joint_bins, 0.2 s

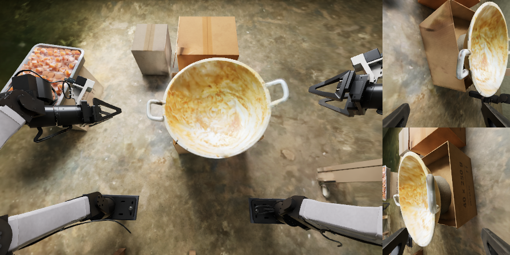R joints -29 92 90 -78 -44 -14, 330 -357 391, 45 56 -70, -3 -77 -64, 92. L joints 19 85 61 -55 52 13, 303 276 313, 36 -71 -61, -14 -69 71, 92. Camera 93 2 762, 34 2 -94, 2 -100 -1

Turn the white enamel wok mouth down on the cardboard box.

128 142 115 143 96 133 255 122 156 110 175 166 114 255
